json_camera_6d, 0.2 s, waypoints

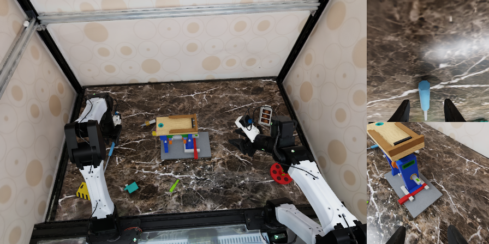R 199 56 828, -68 -15 72, 60 -67 43, 47. L -331 94 1000, -3 74 67, 99 11 -8, 41. Camera 927, 0 -54 -84
{"right": {"position": [0.199, 0.056, 0.828], "rotation": [-0.420, -0.725, -0.546, 0.604, -0.672, 0.428], "gripper": 0.047}, "left": {"position": [-0.331, 0.094, 1.000], "rotation": [0.132, -0.659, 0.740, 0.991, 0.108, -0.080], "gripper": 0.041}}

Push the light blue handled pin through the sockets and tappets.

{"right": {"position": [0.199, 0.056, 0.828], "rotation": [-0.419, -0.727, -0.545, 0.604, -0.671, 0.430], "gripper": 0.047}, "left": {"position": [-0.332, 0.098, 1.016], "rotation": [0.139, -0.688, 0.712, 0.990, 0.120, -0.077], "gripper": 0.040}}
